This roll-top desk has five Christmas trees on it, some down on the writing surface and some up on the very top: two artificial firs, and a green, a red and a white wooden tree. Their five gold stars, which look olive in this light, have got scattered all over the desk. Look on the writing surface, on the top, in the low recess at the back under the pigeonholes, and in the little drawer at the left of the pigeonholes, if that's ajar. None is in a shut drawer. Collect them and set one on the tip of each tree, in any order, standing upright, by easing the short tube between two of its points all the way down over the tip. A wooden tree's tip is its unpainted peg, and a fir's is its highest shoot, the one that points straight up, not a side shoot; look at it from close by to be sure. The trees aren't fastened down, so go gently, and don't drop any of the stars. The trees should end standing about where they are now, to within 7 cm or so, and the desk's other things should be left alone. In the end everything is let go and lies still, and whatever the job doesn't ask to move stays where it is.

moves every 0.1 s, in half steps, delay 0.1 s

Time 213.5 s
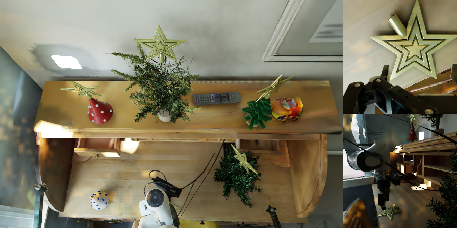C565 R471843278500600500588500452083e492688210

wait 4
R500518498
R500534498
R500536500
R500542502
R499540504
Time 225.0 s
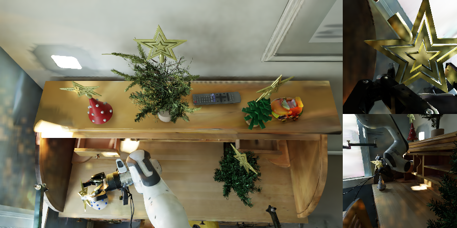C565 R386783289405496468529443423070e494706233

R499510506
R502504502
hold
R502496498
R501494496
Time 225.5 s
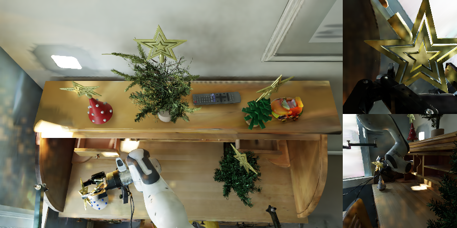C565 R386785290406496467529441424070e494708235

R501496496
R501496496
R502496496
R502496496
R502496496
R502496496
R502500496
R502502496
R503508494
R503512494
R503518494
R503520494
R502524496
R500526498
R500526498
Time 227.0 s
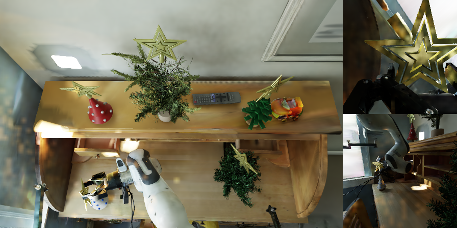C565 R386786290406496467529441424070e494708235

R498526500
R498522500
R498518500
R498516502
R498514502
